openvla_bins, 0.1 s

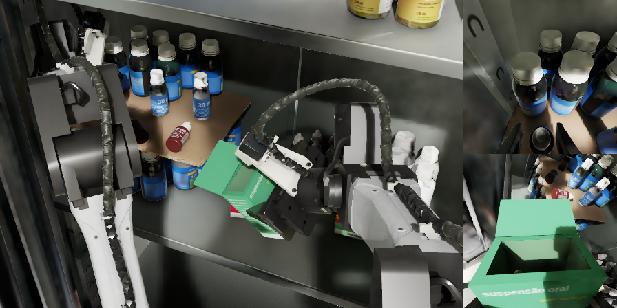R 52 50 802, -57 4 82, 49 -78 38, 78. L -225 -142 1048, 21 -23 95, 97 16 -17, 37. Camera 709, 0 -79 -62

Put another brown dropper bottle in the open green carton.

128 128 128 128 128 128 194 128 128 128 128 128 128 103
